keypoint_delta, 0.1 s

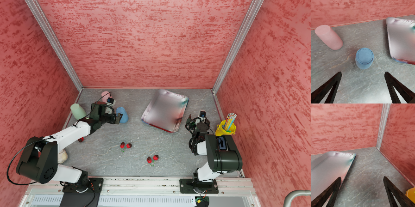R 277 765 518, 20 18 96, 98 3 -21, 94. L -256 756 530, 22 66 72, 96 0 -29, 94. Camera 895, 1 77 63, 100 -1 0

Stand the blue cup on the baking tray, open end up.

L501502502500500500500499500
